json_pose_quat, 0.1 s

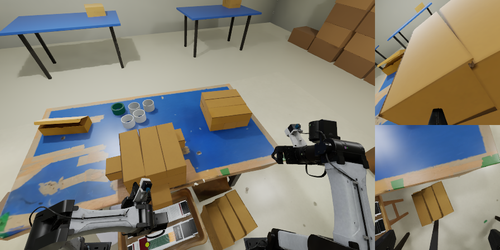R 276 -443 306, 49 1 -87, -1 -100 -2, 95. L 223 190 170, 94 31 -16, 16 -80 -58, 0. Camera -64 -18 861, 68 -3 -73, -3 -100 2
{"right": {"position": [0.276, -0.443, 0.306], "rotation": [0.009, -0.968, 0.009, -0.251], "gripper": 0.095}, "left": {"position": [0.223, 0.190, 0.170], "rotation": [0.295, -0.753, 0.120, -0.576], "gripper": 0.000}}

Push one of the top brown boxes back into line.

{"left": {"position": [0.206, 0.185, 0.167], "rotation": [0.277, -0.759, 0.134, -0.573]}}
